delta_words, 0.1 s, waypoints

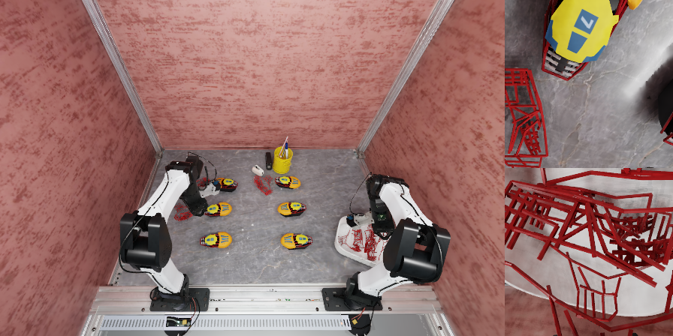R 499 764 311, 40 86 -31, 28 21 94, 35. L -213 762 406, 0 100 -2, 63 -2 -77, 53. Camera 888, 1 77 63, 100 -1 0

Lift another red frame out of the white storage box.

R up 18 near 3 tipnear 1 cw 1 close 6 L right 19 up 7 near 17 tipaway 1 ccw 1 open 4
